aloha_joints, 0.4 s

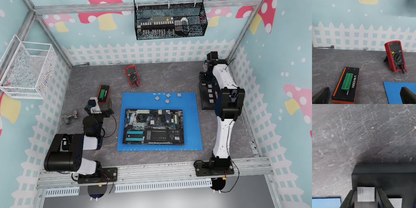R joints -4 135 119 -60 -1 0, 517 -338 59, 25 -1 -97, -7 -100 -1, 31. L joints -3 88 12 74 1 -4, 368 284 138, 100 -7 -5, -7 -99 8, 94. Camera -95 10 948, 47 -3 -88, -6 -100 0
[-0.052, 1.531, 0.203, 1.283, 0.021, -0.076, 1.00, -0.070, 2.349, 2.084, -1.051, -0.010, 0.008, 0.33]

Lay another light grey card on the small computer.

[-0.052, 1.531, 0.203, 1.283, 0.021, -0.076, 1.00, -0.019, 2.297, 2.099, -1.115, 0.003, 0.051, 0.33]
